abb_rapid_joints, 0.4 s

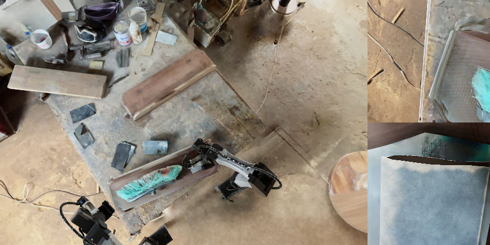R joints 20 75 44 -51 -11 -56, 198 -177 62, 5 21 -98, 97 -23 0, 62. L joints 20 73 77 -70 8 10, 272 353 231, 43 1 -90, 13 -99 5, 82. Camera 98 10 1415, 24 -17 -96, -57 -82 0
T_ROB_R: MoveAbsJ [19.6,75.3,43.5,-51.4,-10.5,-56.1], vmax, fine, tool0;
T_ROB_R: g_MoveTo 61.9;
T_ROB_L: MoveAbsJ [19.7,72.8,76.5,-69.7,8.1,10.2], vmax, fine, tool0;
T_ROB_L: g_MoveTo 81.8;

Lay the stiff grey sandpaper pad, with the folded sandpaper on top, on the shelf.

T_ROB_R: MoveAbsJ [19.8,74.6,42.4,-50.9,-11.7,-57.3], vmax, fine, tool0;
T_ROB_R: g_MoveTo 80.3;
T_ROB_L: g_MoveTo 82.1;
